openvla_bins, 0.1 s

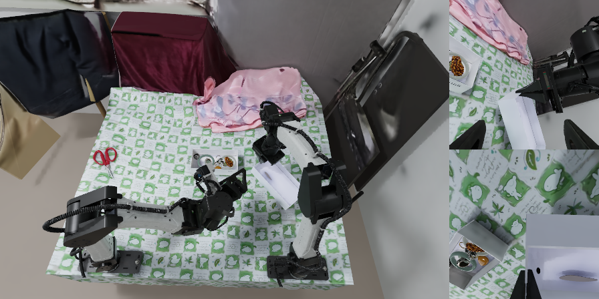R 140 42 956, -15 50 85, 63 71 -30, 2. L 36 87 838, 43 -61 66, 55 -41 -73, 76. Camera 932, 3 -55 -83

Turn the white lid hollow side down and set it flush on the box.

120 124 123 130 120 127 0 128 128 128 128 128 128 205
